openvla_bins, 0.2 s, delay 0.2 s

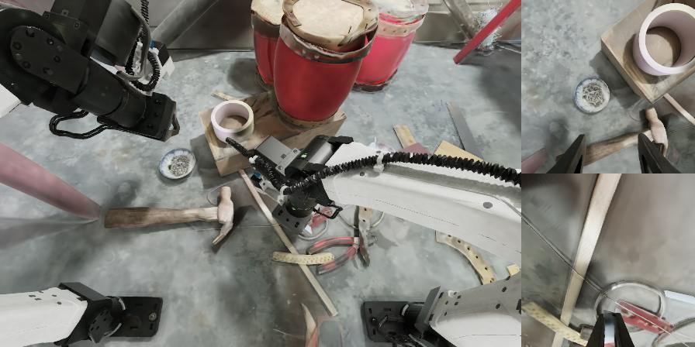R 77 98 525, 1 44 90, 61 -72 34, 9. L -184 -90 428, 10 7 99, 96 25 -12, 48. Camera 562, -1 -45 -89

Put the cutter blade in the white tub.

128 128 128 128 128 128 6 128 128 128 128 128 128 130
